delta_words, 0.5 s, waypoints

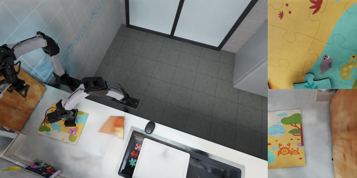R -669 823 365, -15 88 -44, -94 2 35, 92. L -421 1090 277, -8 100 0, -1 0 100, 72. Camera 1323, 0 90 43, 100 0 0

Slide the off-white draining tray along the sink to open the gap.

R right 0 L right 6 up 16 away 1 tipright 1 open 1
